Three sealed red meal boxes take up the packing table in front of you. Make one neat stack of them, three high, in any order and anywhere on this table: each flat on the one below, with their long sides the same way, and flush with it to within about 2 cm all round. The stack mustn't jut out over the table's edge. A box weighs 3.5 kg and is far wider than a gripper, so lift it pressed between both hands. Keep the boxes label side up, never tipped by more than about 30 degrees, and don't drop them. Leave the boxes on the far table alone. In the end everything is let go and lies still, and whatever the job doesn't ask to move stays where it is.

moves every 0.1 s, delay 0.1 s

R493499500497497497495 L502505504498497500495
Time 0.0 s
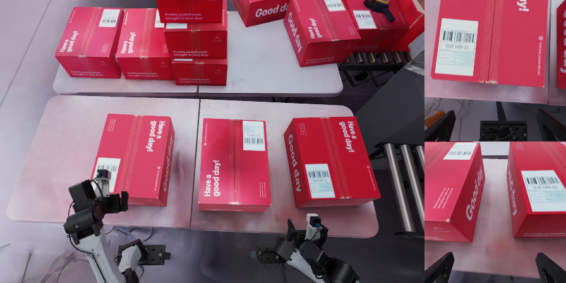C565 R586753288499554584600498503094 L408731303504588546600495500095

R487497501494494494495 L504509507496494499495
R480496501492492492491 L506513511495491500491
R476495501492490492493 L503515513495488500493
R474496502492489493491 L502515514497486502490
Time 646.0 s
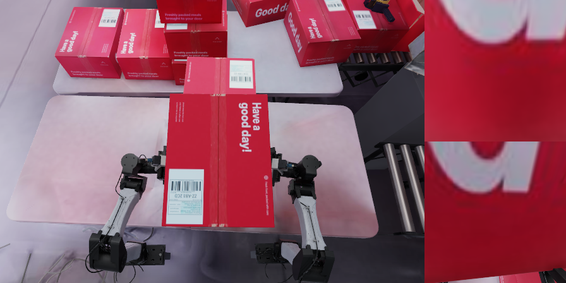C565 R536720330401500517516475596094 L471723330600502496496518402095

R498477508513506501500 L502471510505492496500
R498478508512506500500 L502471510505492496500
R498478509512506500500 L501471510505492496500
R498478509512506500500 L502471510505492496500
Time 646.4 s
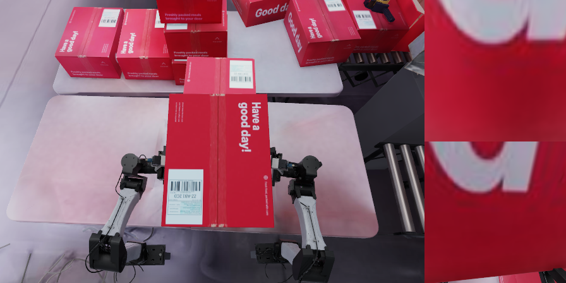C565 R536719330401500517516475595094 L471723330600502496496518402095

R498477508512506501500 L502471510505492496500
R498476508512506501500 L502470510505492496500
R498476508512506501500 L502471510505492496500
R498477508512506501500 L501470510505492496500
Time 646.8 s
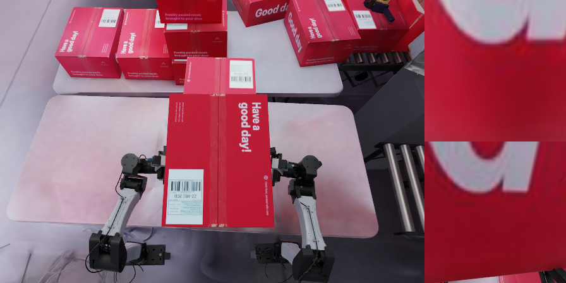C565 R536719330401500517516475595094 L471723330600502496496518402095

R498478508512506500500 L501471510505492496500
R498478508512506500500 L502471510505492496500
R498478509512506500500 L501470510505492496500
R498477508512506501500 L501470510505492496500
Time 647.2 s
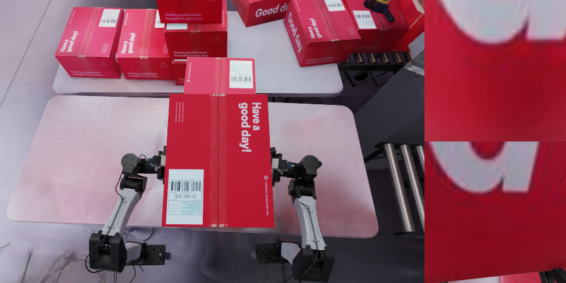C565 R536720330401500517516475595094 L471723330600502496496518402095

R498476508512506501500 L501470510505492496500
R498476508513506501500 L502470510505492496500
R498477508512506501500 L501470510505492496500
R498478508512506500500 L501473510505492496500
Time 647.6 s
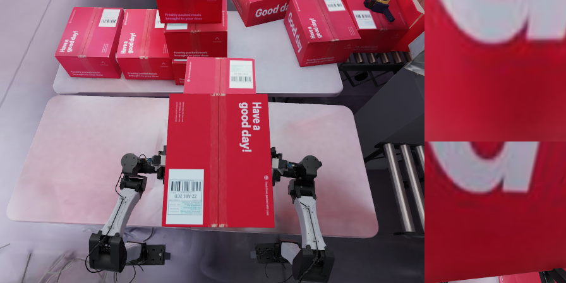C565 R536719330401500517516474595094 L471722330600502496496519402095

R498479508511506501500 L501477510504492496500
R498479508510505501500 L501478510503492496500
R498478508511505501500 L501478510503492496500
R498479508511505501500 L501479510503492496500
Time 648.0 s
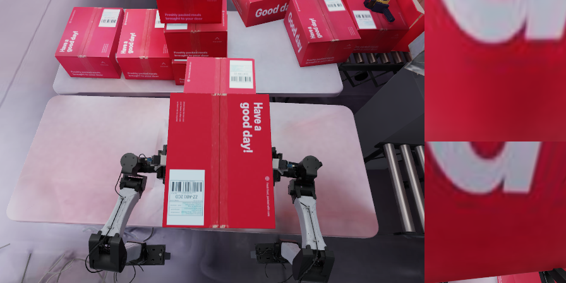C565 R536719330401500517516473595094 L471721330600502496496520402095

R498480508511506501500 L501479510503492496500
R498480508510506501500 L501479510503492496500
R498480508510506501500 L501479510503492496500
R498480508510506501500 L501479510502492496500
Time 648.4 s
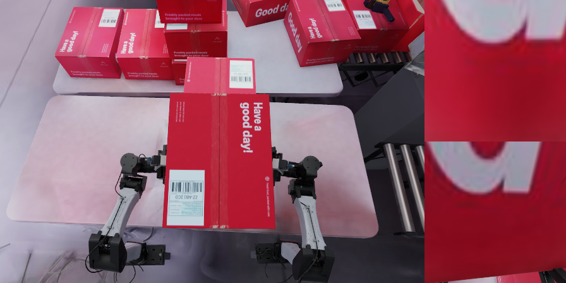C565 R536719330401500517516473595094 L471721330600502496496520402095

R498481509509505500500 L502480513502492496500
R498481510509505500500 L502481515501493496500
R498482511508504500500 L503481517500493496500
R498481512508504500500 L503482519499493496500
R497481511507503500500 L504483520499493496500
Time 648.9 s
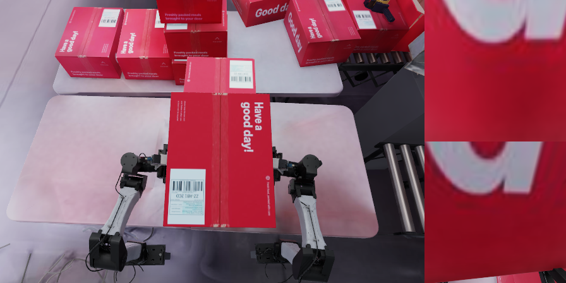C565 R536720331401500517516474595094 L471721331600502496495519402095

R497480510507503500500 L504484519499494496500
R497478509508502500500 L504484519499494496500
R496477509509502500500 L504483519500494497500
R496476509509501500500 L504482518500494497500
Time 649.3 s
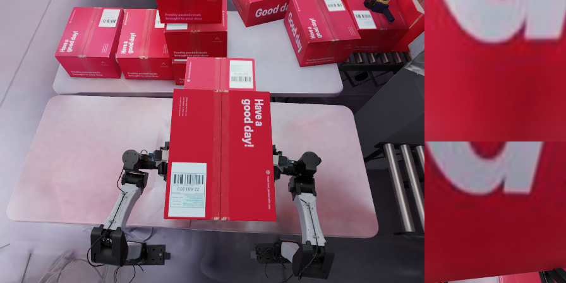C565 R537721333402501518517478596094 L472722334600502495494515401095

R495475509509501500500 L505481517501495498500
R495474509508500500500 L505483517500495498500
R495475509507501500500 L505485516498495498500
R495477508505501500500 L504490516496495498500
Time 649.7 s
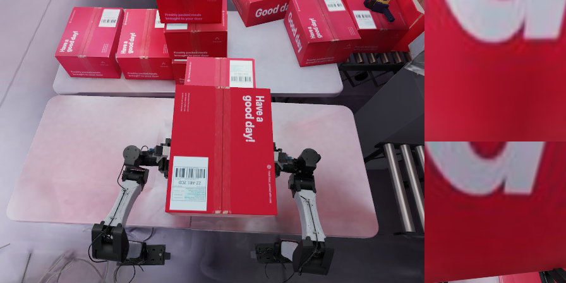C565 R537722336402501518518481597094 L472721337600502494494512401095

R495480507503502500500 L503493515494494498500
R495481507502502500500 L503494514493494498500
R496481507502502500500 L502493514492494498500
R496481508502503500500 L502492515493493499500
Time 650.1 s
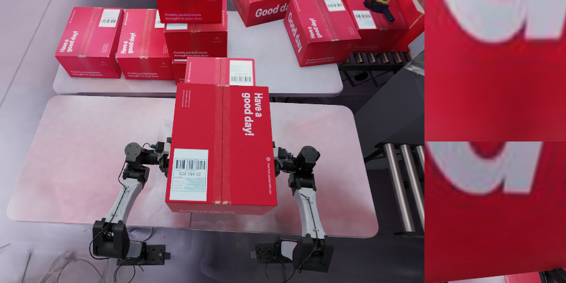C565 R538723338402502518518490598094 L473724339600503494494502400095

R496484509502503501500 L502493516492493499500
R496485509503503500500 L501491515494493499500
R496489510501503500500 L501494516492492499500
R497493511500504500500 L501496517490492499500
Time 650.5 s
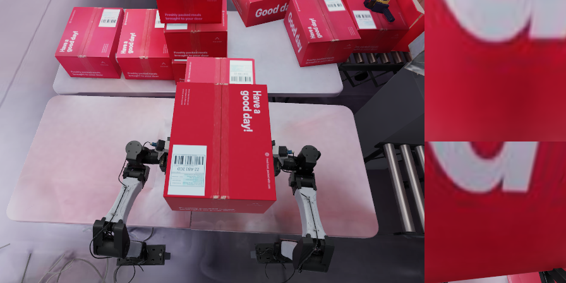C565 R538722338402502519519494598094 L473724340600503494494498400095

R497493512499504500500 L501497517490492499500
R497495513497504501500 L500499518488491499500
R497497514494505501500 L500501520486491499500
R497498514493505501500 L500501520487491499500
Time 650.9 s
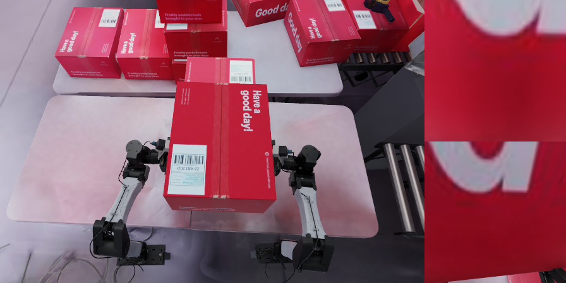C565 R538721339402502519519494598094 L473725340600503494494494400095

R497498513494505501500 L500500519489491499500
R497498513494505501500 L500499518491491499500
R497498512494505501500 L500499518491491499500
R497499512494505501500 L500499518492491499500
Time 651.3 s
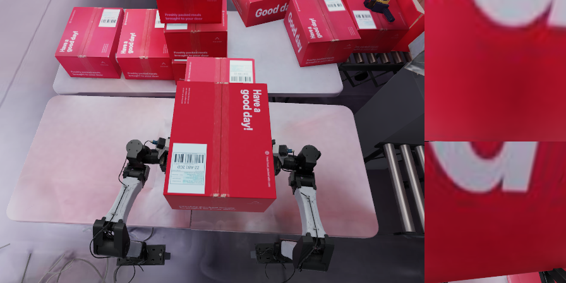C565 R538721339402501519519495598094 L473725340600503494494490401095

R497499512494505501500 L500499518493491499500
R497499512494505501500 L500499518493491499500
R497499512494505500500 L500499518493491499500
R497499512494505500500 L500499518493491499500
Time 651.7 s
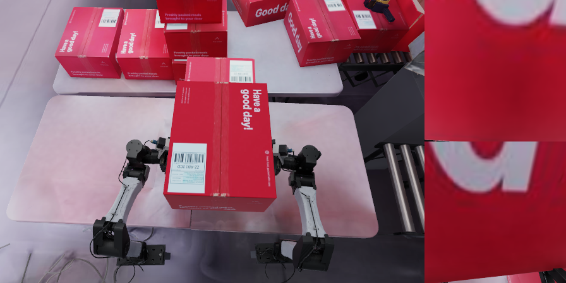C565 R538721339402501519519495598094 L473725340600503494494489401095

R498501514491506501500 L500500518495492499500
R498503516488507501500 L499500518496492500500
R499504518486508502500 L499500518497492500500
R499506521483509502500 L498501518498492500500
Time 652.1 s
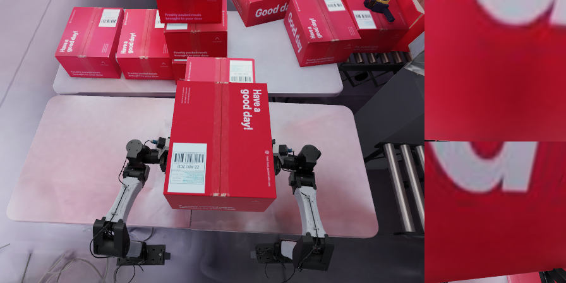C565 R538721339402501519519495598094 L473725340600503494494489401095

R499507522482509502500 L498501518499492500500
R499509523481509502500 L498502518500492500500
R499508523482509502486 L498501518500493500485
R498507523483509502486 L498501518500493500485
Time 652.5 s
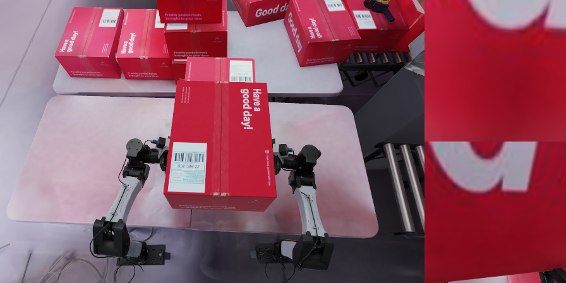C565 R538721340402501518518496598092 L473725341600503494494492401092

R498505523484509502481 L498500518500493500481
R497503522486509502488 L497499518501493500489
R497502522487509502483 L497498517501494500483
R497502522488509501489 L497498517502494500488
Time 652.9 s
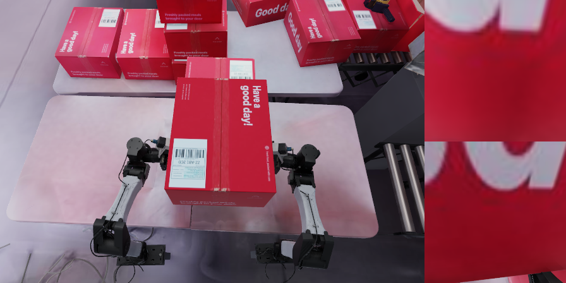C565 R538722341402501518518497598068 L473725342600503494494493400069

R496501522489509501484 L497498517503494499483
R496500522490508501489 L498497516504494499489
R496499522491508501483 L497496515504494499483
R495497521492508501489 L497494514505495499488
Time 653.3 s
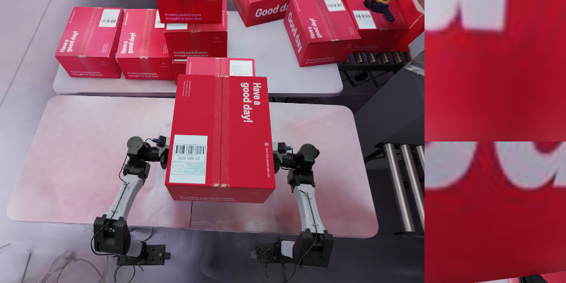C565 R537722341402501518518498598047 L473725343600503494494493400048

R495496520492508501483 L498493514506495499483
R495495519493508501489 L498492513507495499489
R495493519494508501483 L498491513508495499483
R494492519494507501489 L498490512509496499488
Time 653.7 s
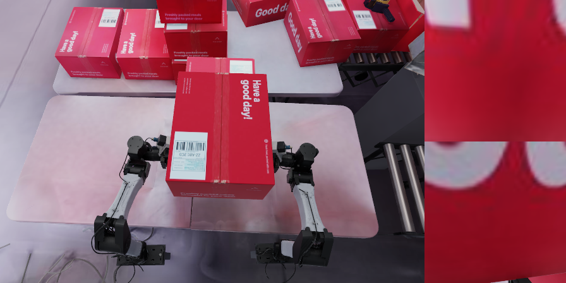C565 R537723342402501518518499598026 L473726344600503494495492400027

R494492519495507501485 L498489512510496499484
R494491518496507501491 L498489511511496499490
R494491519496507501494 L498489512511496499493
R494490520498506501500 L498488513512496499500
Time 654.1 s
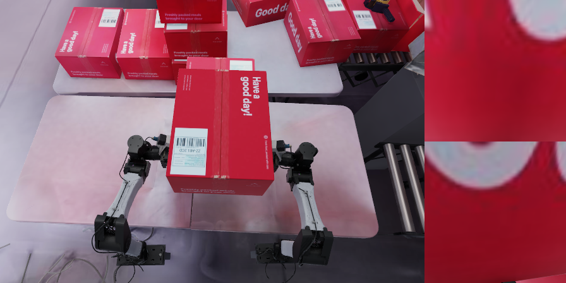C565 R536723343402502518518500598006 L473725344600503494495492400006

R494489523498506501500 L498488516512496499500
R494489524499506501500 L498488518512496499500
R493488525500507501500 L498488519512496499500
R493488524500507501500 L498488518512496500500
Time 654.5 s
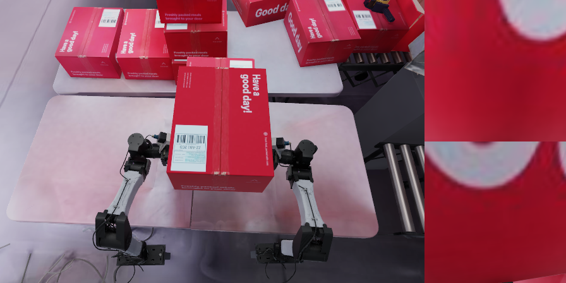C565 R536723345402502518518502598003 L473725347600503495495492400003

R493487524501506501500 L498488518512497500500
R493487525501506501500 L499488517512497499500
R493488525501506501500 L499488517512497499500
R493489525501507501500 L499489516512497499500
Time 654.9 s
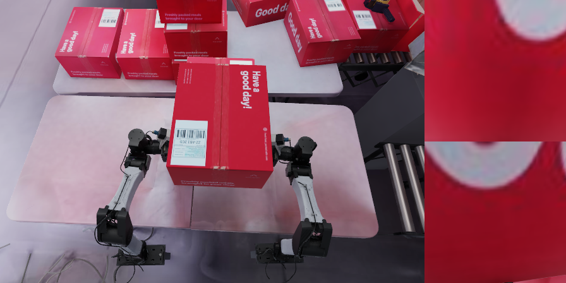C565 R536722349402501517517502598003 L473725351600503495495492400003

R493488521501507501500 L499489513512497499500
R493487520501507501500 L499488512512497499500
R493487521501507501500 L499487512512497499500
R493486521501507501500 L499487512512497500500
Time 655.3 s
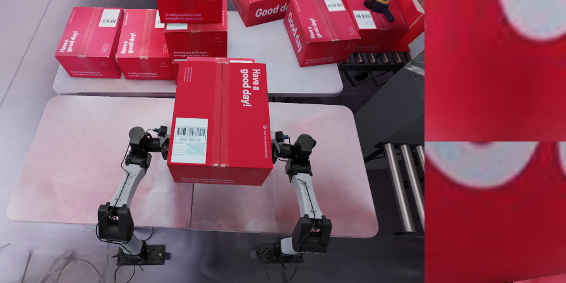C565 R536723351402501517517502598003 L473725353600503495495492400003

R493487522501507501500 L499488513512497500500
R492487522502507501500 L499489513512497500500
R492488521502507501500 L500489512512497499500
R493489519501507501500 L500490509512498499500
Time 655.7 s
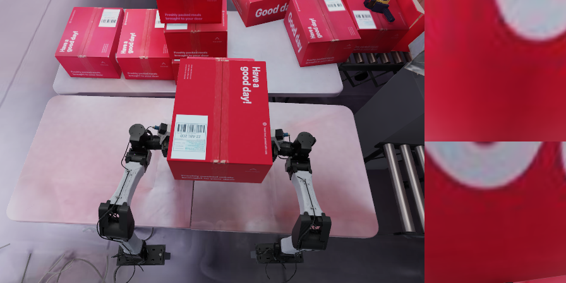C565 R536722353402501517517502598003 L473725356600504495496493400003

R493489517501507501500 L500490507512498499500
R493488515501507501500 L500488505512498499500
R493487515501507501500 L500488505512498499500
R493487514501507501500 L500488505512498499500
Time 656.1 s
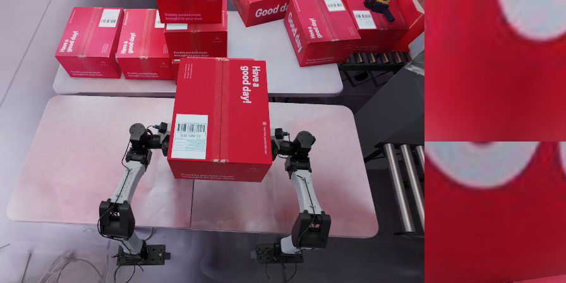C565 R536723354402501517517502598003 L473725356600504495496492400003

R493487515501507501500 L500488505512498499500
R493487515501507501500 L500488505512498500500
R493487514501507501500 L500488505512498500500
R492485513505506501500 L500487502516498500500
